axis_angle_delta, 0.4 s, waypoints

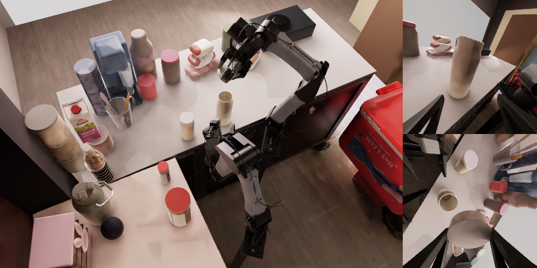R 248 -258 306, 47 4 -88, 87 -20 45, 66. L 223 -145 94, -3 -100 -5, -96 1 28, 91. Camera 125 590 1209, 14 -51 -85, -96 -26 0

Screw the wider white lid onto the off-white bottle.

right position: 0.1 -1.3 -9.9; rotation: -0.18 0.84 0.52 35.1; gripper: 6.1
left position: 2.0 -2.3 -4.4; rotation: 0.20 -0.95 0.23 15.7; gripper: 9.2
